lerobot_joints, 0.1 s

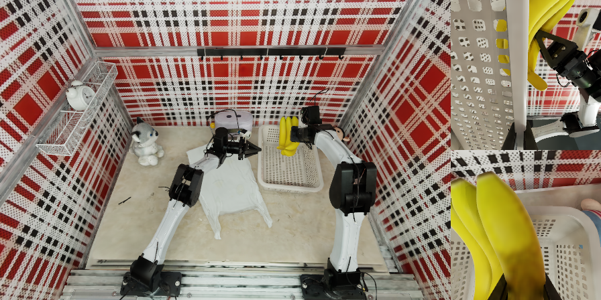R joints 4 125 109 -34 2 8, 578 -268 143, 63 1 -78, -6 -100 -6, 31. L joints -23 166 132 32 74 -88, 522 -90 104, -12 -99 0, 0 0 100, 9. Camera -104 40 893, 62 2 -78, 2 -100 -1
{"right_j1.pos": 3.9, "right_j2.pos": 125.3, "right_j3.pos": 108.6, "right_j4.pos": -33.9, "right_j5.pos": 1.8, "right_j6.pos": 8.4, "right_grip.pos": 32, "left_j1.pos": -23.2, "left_j2.pos": 165.9, "left_j3.pos": 132.3, "left_j4.pos": 31.8, "left_j5.pos": 73.7, "left_j6.pos": -87.7, "left_grip.pos": 9}

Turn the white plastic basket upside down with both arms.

{"right_j1.pos": 3.8, "right_j2.pos": 122.1, "right_j3.pos": 115.6, "right_j4.pos": -41.6, "right_j5.pos": 2.0, "right_j6.pos": 8.3, "right_grip.pos": 0, "left_j1.pos": -23.2, "left_j2.pos": 165.9, "left_j3.pos": 132.0, "left_j4.pos": 32.6, "left_j5.pos": 71.8, "left_j6.pos": -89.3, "left_grip.pos": 0}
